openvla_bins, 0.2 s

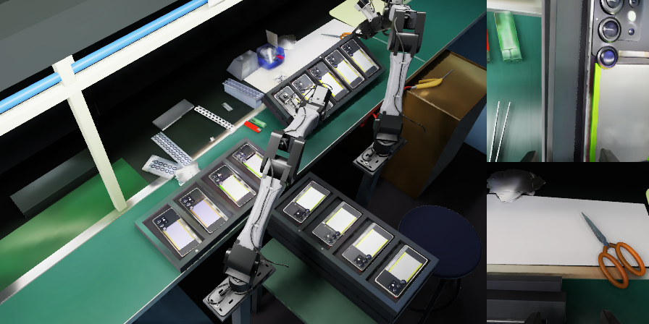R 468 -539 1788, -52 -5 86, 70 -59 39, 44. L 184 -148 1576, -23 -3 97, 73 -67 15, 45. Camera 1236, -1 -61 -79

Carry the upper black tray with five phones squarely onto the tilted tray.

131 120 111 128 128 129 125 128 124 101 125 127 129 125
